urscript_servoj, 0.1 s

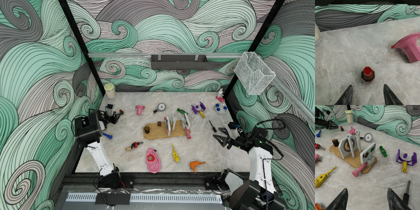R joints -35 53 38 -50 -67 -63, 229 -276 194, 66 66 -35, 71 -71 0, 59. L joints 25 119 53 31 47 22, 467 390 48, 82 -42 -39, -42 -90 8, 49. Camera -132 66 861, 65 1 -76, 1 -100 0
servoj([-0.6176, 0.9294, 0.6579, -0.8690, -1.1631, -1.1002]) # right
rq_move(97) # right
servoj([0.4428, 2.0806, 0.9280, 0.5485, 0.8207, 0.3764]) # left
rq_move(125) # left

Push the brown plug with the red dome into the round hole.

servoj([-0.6176, 0.9294, 0.6578, -0.8679, -1.1631, -1.1002]) # right
rq_move(94) # right
servoj([0.4100, 2.1606, 0.9656, 0.5787, 0.7893, 0.3382]) # left
rq_move(122) # left
